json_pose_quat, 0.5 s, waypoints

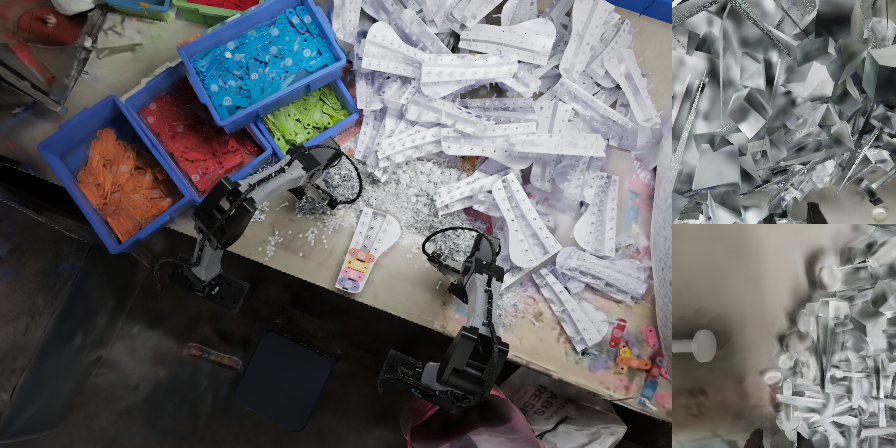R 270 -312 19, -2 -9 -100, 97 -23 0, 18. L 349 196 20, 5 17 -98, -97 25 -1, 17. Camera 51 -40 1408, 16 7 -98, 41 -91 0
{"right": {"position": [0.270, -0.312, 0.019], "rotation": [0.028, 0.783, 0.621, -0.034], "gripper": 0.018}, "left": {"position": [0.349, 0.196, 0.020], "rotation": [0.073, -0.610, 0.787, 0.053], "gripper": 0.017}}

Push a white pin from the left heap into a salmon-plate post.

{"right": {"position": [0.270, -0.312, 0.018], "gripper": 0.019}, "left": {"position": [0.338, 0.200, 0.016], "rotation": [0.078, -0.544, 0.834, 0.050], "gripper": 0.014}}
